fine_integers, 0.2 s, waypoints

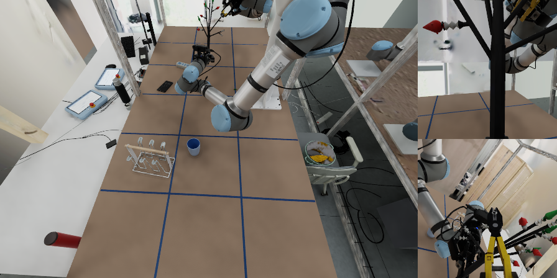R 322 -117 548, 55 79 -29, 73 -29 62, 30. L 421 18 369, -26 -95 -17, -96 26 0, 15. Camera 373 1108 1006, 2 -57 -82, -100 -4 0
32192,-11677,54815,-16210,-17698,-17733,3045,42053,1813,36850,11176,-14625,9375,1546

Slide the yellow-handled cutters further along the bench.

32159,-11817,54760,-16180,-17711,-17715,5030,42037,1803,36845,11178,-14618,9365,0
